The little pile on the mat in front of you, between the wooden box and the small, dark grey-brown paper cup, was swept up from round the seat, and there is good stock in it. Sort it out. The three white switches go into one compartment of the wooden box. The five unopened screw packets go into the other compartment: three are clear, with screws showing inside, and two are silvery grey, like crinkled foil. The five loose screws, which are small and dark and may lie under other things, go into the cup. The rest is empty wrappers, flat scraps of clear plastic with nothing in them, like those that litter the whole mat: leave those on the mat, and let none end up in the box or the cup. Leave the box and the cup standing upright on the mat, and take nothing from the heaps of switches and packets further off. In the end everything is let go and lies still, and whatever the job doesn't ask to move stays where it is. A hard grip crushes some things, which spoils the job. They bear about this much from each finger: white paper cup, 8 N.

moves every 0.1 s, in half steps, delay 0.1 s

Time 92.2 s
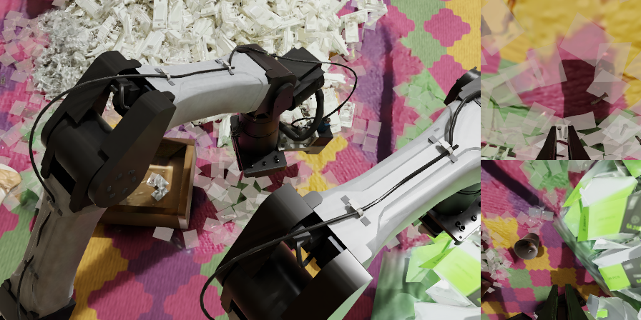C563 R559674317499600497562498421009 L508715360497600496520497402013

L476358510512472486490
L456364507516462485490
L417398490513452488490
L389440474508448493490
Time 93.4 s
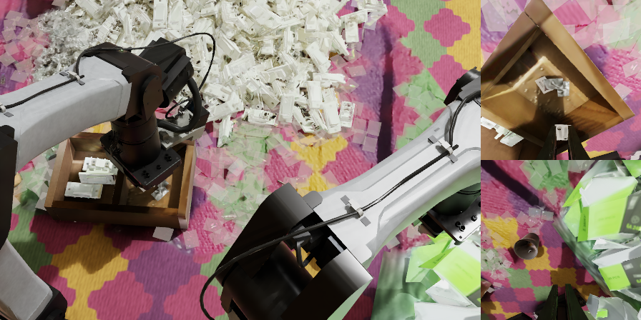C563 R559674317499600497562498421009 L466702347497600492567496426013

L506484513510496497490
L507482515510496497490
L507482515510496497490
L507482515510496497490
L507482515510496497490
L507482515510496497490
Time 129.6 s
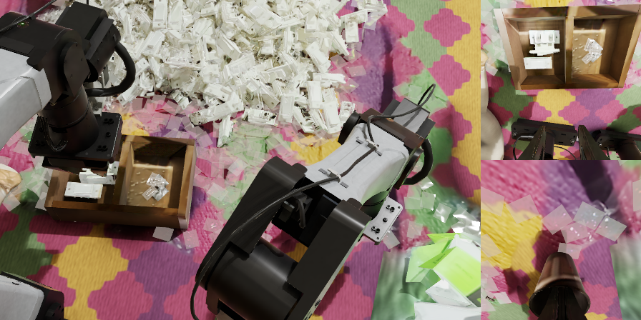C563 R542706328501600497579497439008 L451678340502600496599498489034

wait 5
R504486505505500496500
R505474509510500493500
R507458510515500489500
R510444512519500486500
R497426518519496488506
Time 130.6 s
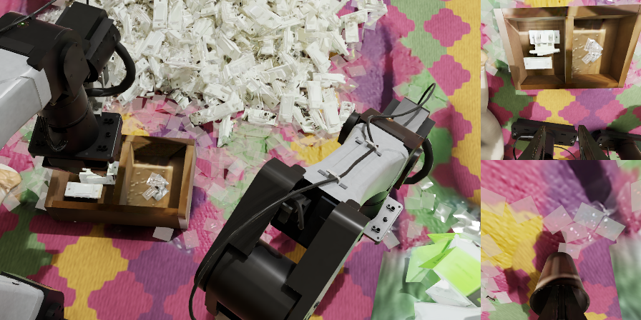C563 R542703329504600500579497439008 L451678340502600496599498489034

R486416521516490491506
R451438524513482494500
R419464529513474494500
R382484530511468496500
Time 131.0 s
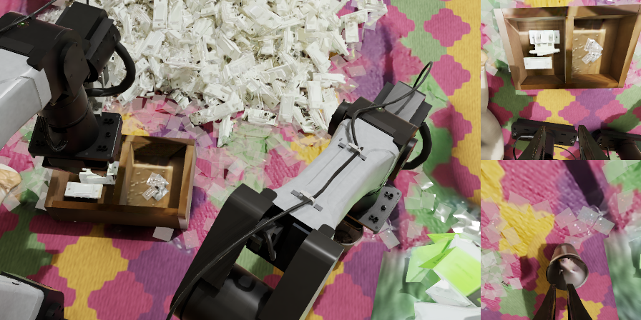C563 R537695332507600506584498446013 L451678340502600496599498489034

R360496522506468500500
R367510522508470500500
R383520522510474499500
R420552512506480500500
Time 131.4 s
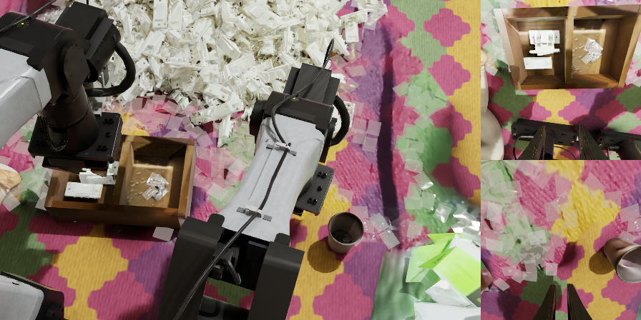C563 R517696336505599509593499464013 L451678340502600496599498489034

R449574503502482499500
R473568494498490501500
R483556486494492500500
R491530490
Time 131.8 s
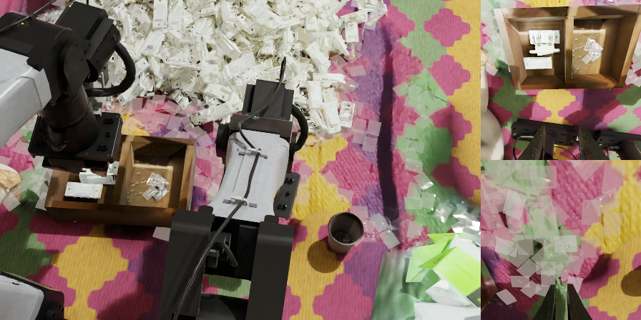C563 R509707337504599511596499472013 L451678340502600496599498489034

R492514494
R492508496
R492506496
R492506496
R492506496
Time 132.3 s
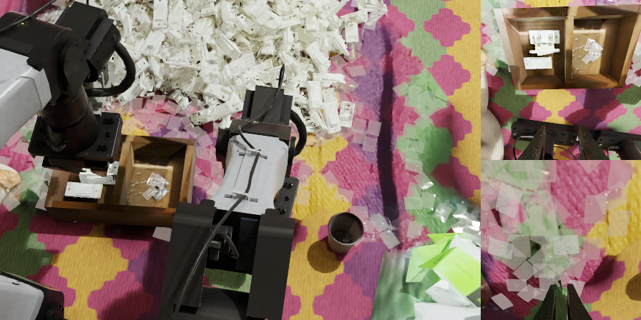C563 R509708337504599511596499472013 L451678340502600496599498489034

R495504497
hold
hold
hold
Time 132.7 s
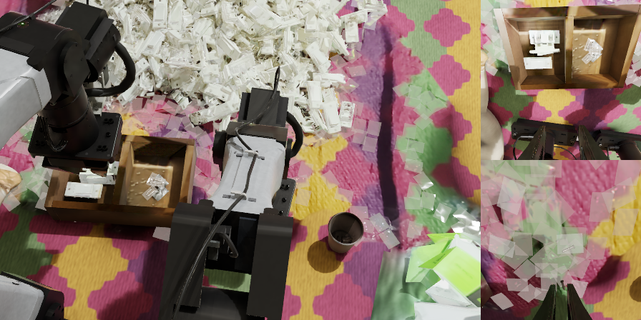C563 R508709337504599511596499474013 L451678340502600496599498489034

hold
R499510496496500501500
R497522490490500503500
R496530489486500502500
R498532486486500502500
R498524488488502502500
R499520490490502501500
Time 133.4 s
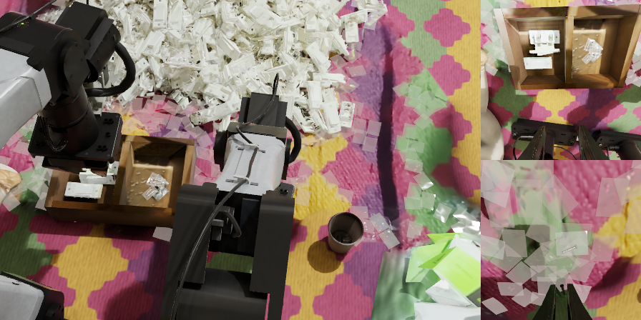C563 R508713335503600504597498474013 L451678340502600496599498489034

R498516492492502500500
R498512494
R499506496
R499504498
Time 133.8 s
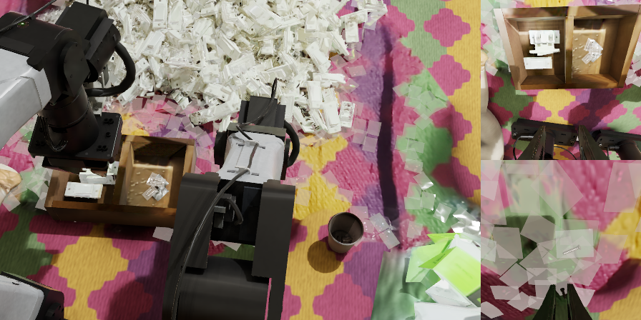C563 R507715334502600501597498474013 L451678340502600496599498489034

R499504498
R501504497
R501504497
hold
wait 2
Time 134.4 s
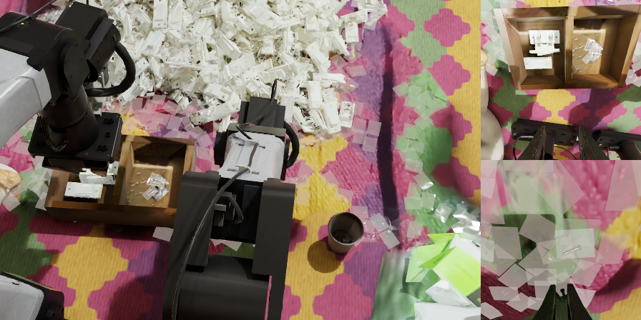C563 R507715334502600500597498474013 L451678340502600496599498489034

hold
R500500494496500501500
R500500485492500502500
R500500487494500502500
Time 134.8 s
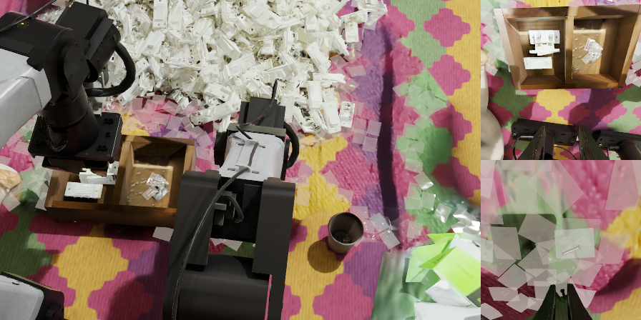C563 R507715333502600500596498474013 L451678340502600496599498489034

R500500494
R502500493
R502500493
R502500493
R500500494
R500500494
R501500496
R501500496
R501500496
R501500496
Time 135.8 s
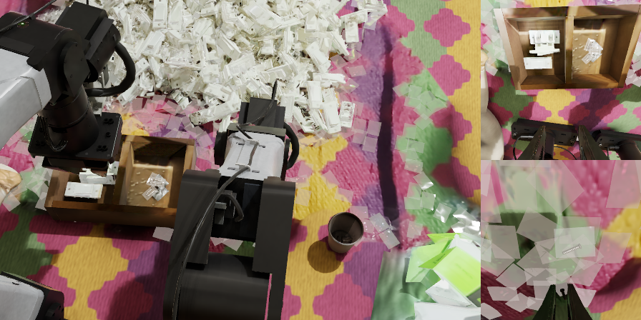C563 R507716332502600498596498474013 L451678340502600496599498489034

hold
hold
hold
R501500502500500500487
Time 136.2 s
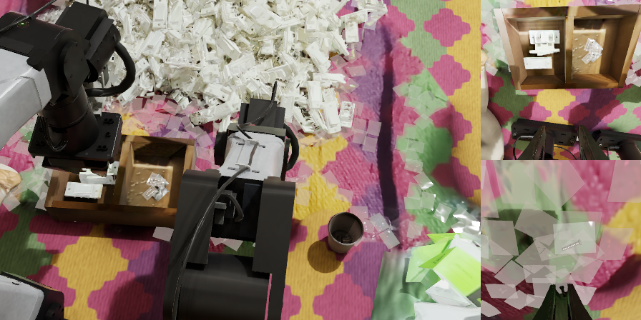C563 R507716332502600498597497474013 L451678340502600496599498489034

R501500502500500500487
hold
hold
hold
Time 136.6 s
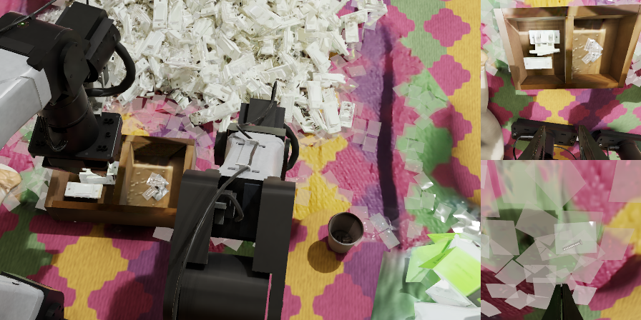C563 R507716332502600498597498474003 L451678340502600496599498489034

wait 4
R500488508506500498497
R502478514512500498497
R504464520518500497497
R503448524524500497497
R510416526524500497497
R517392526520500496497
R540384527519500494497
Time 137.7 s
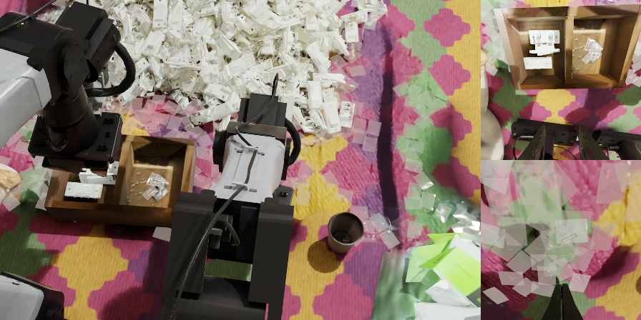C563 R508709332502600502596498474003 L451678340502600496599498489034

R558384526520500492497
R586420509514498491498
R604452504510494491498
R618474497507492489498
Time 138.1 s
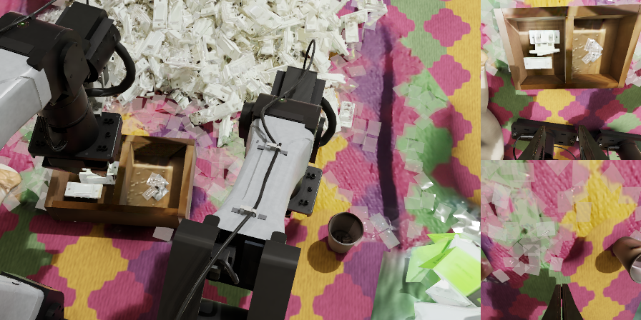C563 R521695333505600507595498469003 L451678340502600496599498489034

R622484494505490490498
R605496495505488490498
R588504500505486490498
R557510503504486492498
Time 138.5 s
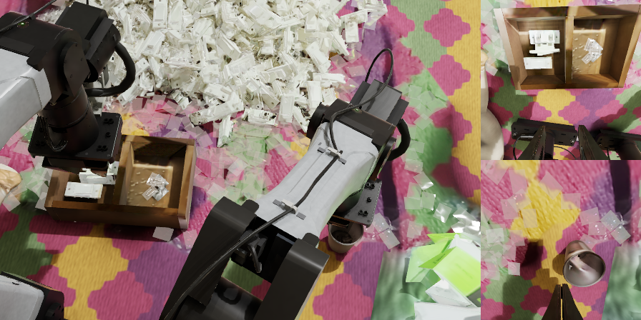C563 R538697330506600506595496469003 L451678340502600496599498489034

R537514499503490495498
R520504504503492495498
R511498503503494497498
R506496505
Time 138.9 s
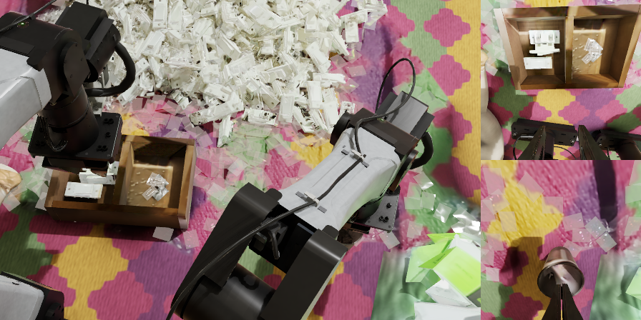C563 R542699329507600506596495473003 L451678340502600496599498489034

R506494505
R504494505
R506494505
R504494505
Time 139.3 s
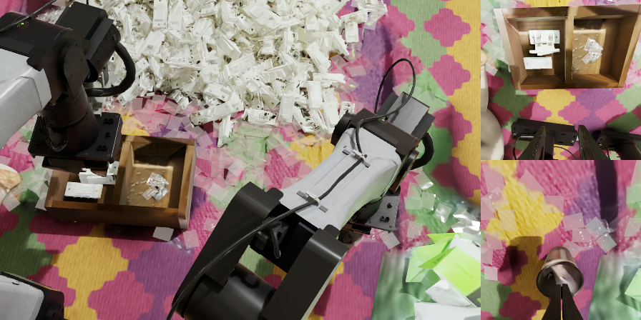C563 R542699329507600505596495474003 L451678340502600496599498489034

R504494505
R503494503
R503496503
R503496503
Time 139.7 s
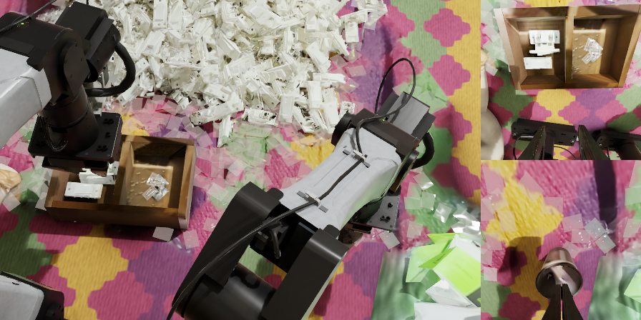C563 R542699329507600506596495474003 L451678340502600496599498489034

R501496502
R500496500
R500496500
R500496500
R500496500
R501496502
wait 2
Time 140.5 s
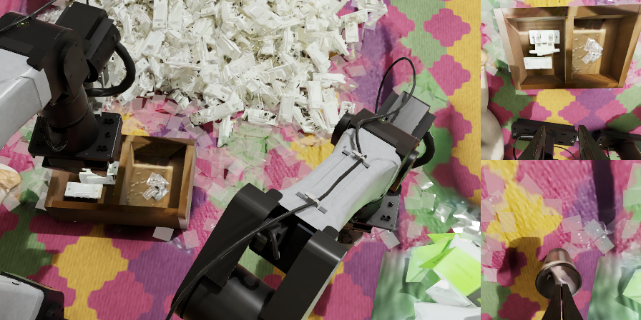C563 R542699329507599507596494474003 L451678340502600496599498489034

hold
R500512500496502501498
R497524499493502504498
R497536497490502507498
R493550492485500511498
R491548490483500512498
R491542490485500511498
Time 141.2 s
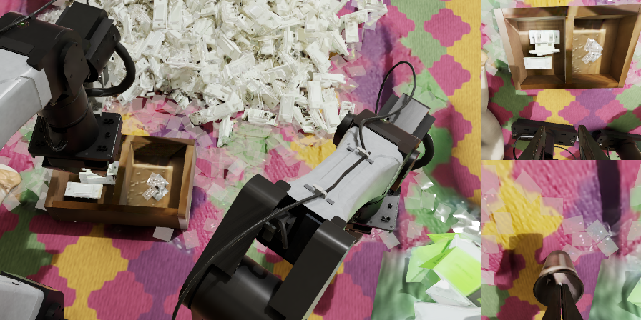C563 R542703329505600503597496474003 L451678340502600496599498489034

R493530492490502507498
R494522495493502504498
R494516495493500504514
R494516495493500504507
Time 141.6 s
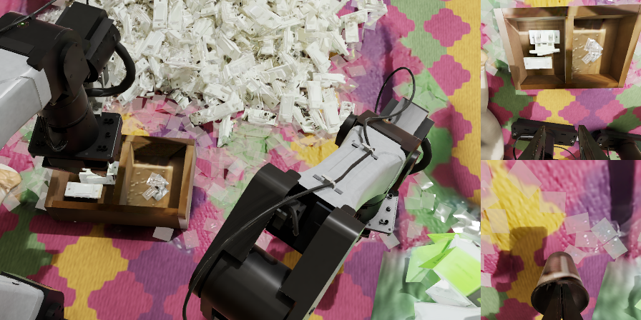C563 R542705329503600501597497474005 L451678340502600496599498489034

R494516495493500504500
R494516495493500504500
R496512495
R497506497
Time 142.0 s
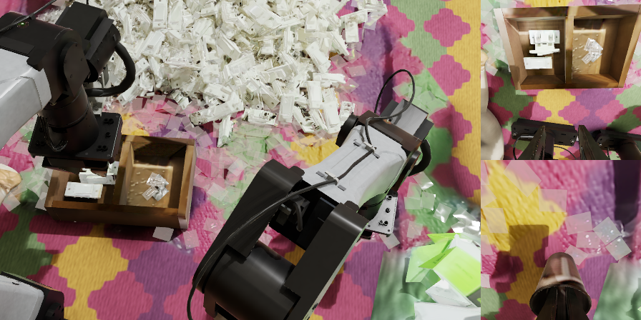C563 R542706329502600499597498474010 L451678340502600496599498489034

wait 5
R504488505505500496500
R506474506510500493500
R507460508514500490500
R507444510519500486500
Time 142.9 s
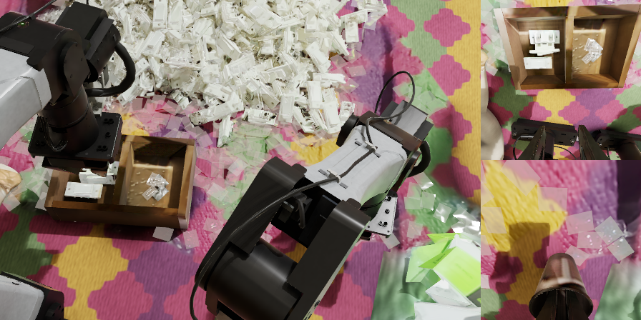C563 R542706329502600500597498474010 L451678340502600496599498489034

R501428516517510488505
R492418521515522493505
R465440528510538499500
R437466534509550501500
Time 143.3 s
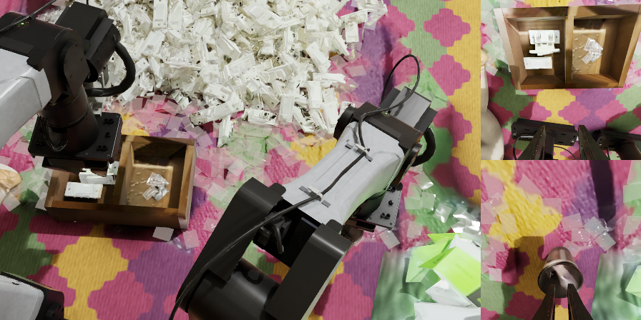C563 R541697330506600505595496468014 L451678340502600496599498489034

R409484539506568506500
R396488543507584508500
R393488548507594508500
R395488551507600510500
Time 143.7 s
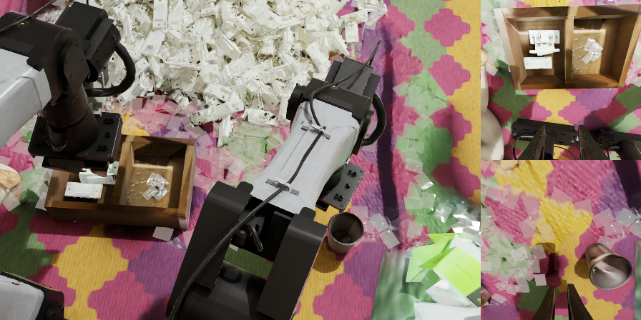C563 R524696338504600504579500439014 L451678340502600496599498489034

R408512541505600509500
R416540532501598510500
R442564516499590509500
R462576499497580509500
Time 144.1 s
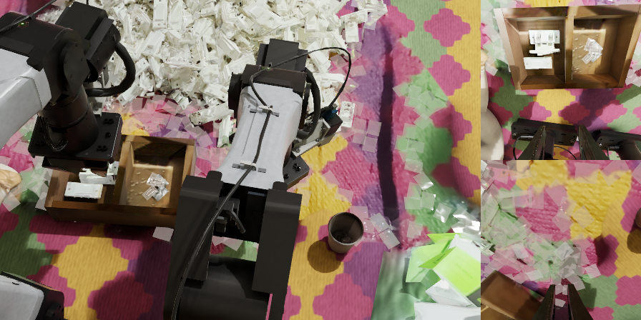C563 R510700346502600506546504411014 L451678340502600496599498489034

R481564487495556506500
R489548485495534504500
R492528488497516503500
R493518490498508501500
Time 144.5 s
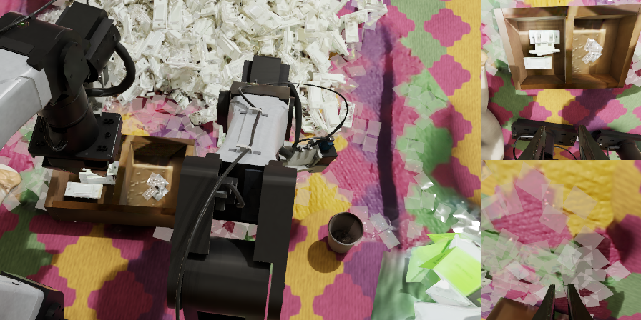C563 R508707345501600504524504403014 L451678340502600496599498489034

R493512490
R493510490
R493510490
R493510490
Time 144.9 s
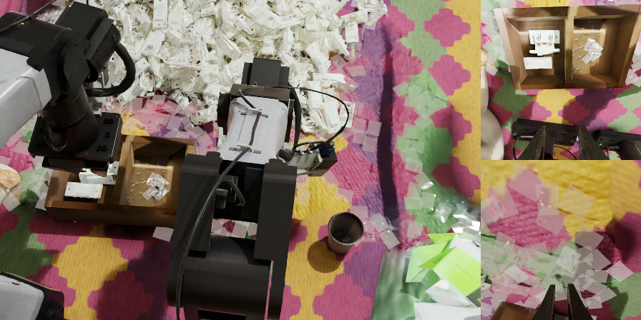C563 R508708345501600504521504402014 L451678340502600496599498489034

R496506493
hold
hold
hold
